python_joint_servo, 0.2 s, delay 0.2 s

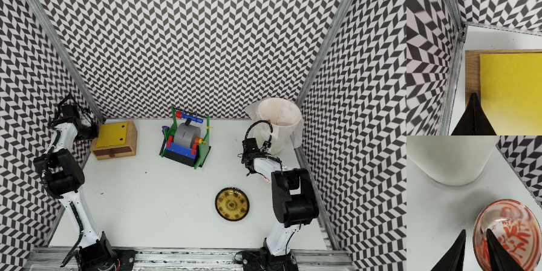R joints 8 102 60 -25 30 33, 385 -335 51, 38 -46 -81, -56 -80 19, 35. L joints 22 130 118 -47 8 12, 531 502 113, 51 7 -86, 15 -99 0, 0. Camera -103 -68 887, 63 2 -78, 1 -100 -1
right.servo_j([0.139, 1.777, 1.041, -0.442, 0.522, 0.580])
right.gripper.move(0.035)
left.servo_j([0.391, 2.271, 2.053, -0.812, 0.137, 0.205])
left.gripper.move(0.000)

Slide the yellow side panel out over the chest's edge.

right.gripper.move(0.036)
left.servo_j([0.393, 2.258, 1.992, -0.751, 0.134, 0.199])
